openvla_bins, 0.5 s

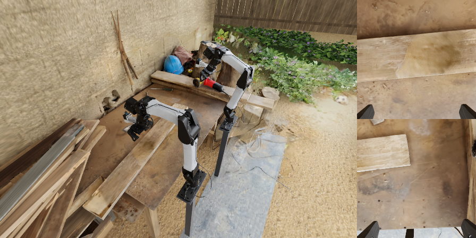R 194 -314 1358, -37 55 75, 54 -53 66, 95. L -220 86 1009, -25 64 72, 51 -54 66, 95. Camera 929, 0 -77 -63

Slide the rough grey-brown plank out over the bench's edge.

128 128 128 128 128 128 255 113 135 169 122 134 116 255
